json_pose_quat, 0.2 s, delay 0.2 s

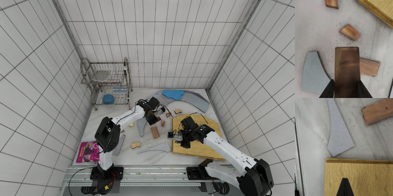R 164 -147 99, 8 40 -91, 99 -11 4, 0. L 318 2 105, 16 -30 -94, -89 -46 0, 36. Camera -115 49 892, 64 0 -77, 0 -100 0
{"right": {"position": [0.164, -0.147, 0.099], "rotation": [0.127, -0.725, -0.656, -0.167], "gripper": 0.000}, "left": {"position": [0.318, 0.002, 0.105], "rotation": [0.089, 0.841, -0.512, 0.149], "gripper": 0.036}}

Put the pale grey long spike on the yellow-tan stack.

{"right": {"position": [0.160, -0.079, 0.088], "rotation": [0.146, -0.678, -0.705, -0.148], "gripper": 0.039}, "left": {"rotation": [0.089, 0.842, -0.512, 0.149], "gripper": 0.000}}
